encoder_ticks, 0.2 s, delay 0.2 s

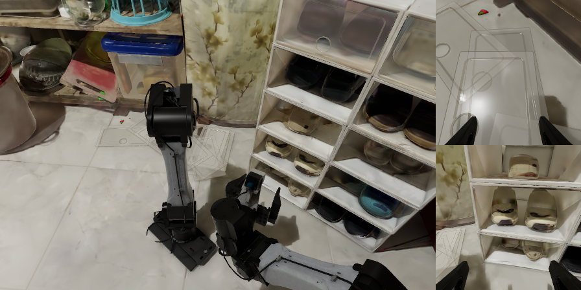R joints 88 125 82 26 72 15, 182 193 178, 96 25 -9, 25 -97 2, 90. L joints 44 103 46 1 -32 -37, 217 644 29, -2 72 -70, 100 2 -1, 69. Camera -196 5 786, 50 45 -74, 67 -74 0
3048,3472,2978,2343,2872,2222,90,2549,3219,2576,2057,1685,1623,69

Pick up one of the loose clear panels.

3048,3472,2978,2343,2872,2222,90,2545,3227,2567,2060,1686,1615,85
